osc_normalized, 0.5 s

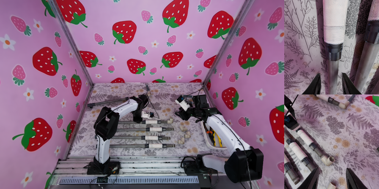R 309 -196 175, 49 49 -72, 70 -71 -1, 48. L 316 89 44, 1 1 -100, -100 0 -1, 36. Camera -133 45 894, 64 1 -77, -1 -100 -2

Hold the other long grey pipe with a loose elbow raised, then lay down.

[0.000, 0.000, 0.000, 0.000, 0.000, 0.000, -0.02, -0.019, 0.000, -0.184, 0.004, 0.005, -0.001, 0.22]
